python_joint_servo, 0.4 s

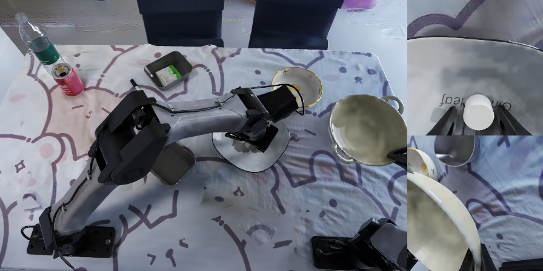R joints -45 67 52 -72 -30 4, 190 -394 150, 39 33 -86, -64 -57 -52, 7. L joints -59 136 109 -45 -8 -25, 294 -112 24, 28 -18 -94, -54 -84 0, 49. Camera -77 -1 737, 46 4 -89, 5 -100 -2
right.servo_j([-0.794, 1.167, 0.911, -1.258, -0.528, 0.072])
right.gripper.move(0.007)
left.servo_j([-1.033, 2.375, 1.910, -0.787, -0.140, -0.445])
left.gripper.move(0.049)

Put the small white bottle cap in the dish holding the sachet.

right.gripper.move(0.000)
left.servo_j([-1.033, 2.397, 1.931, -0.798, -0.135, -0.446])
left.gripper.move(0.000)
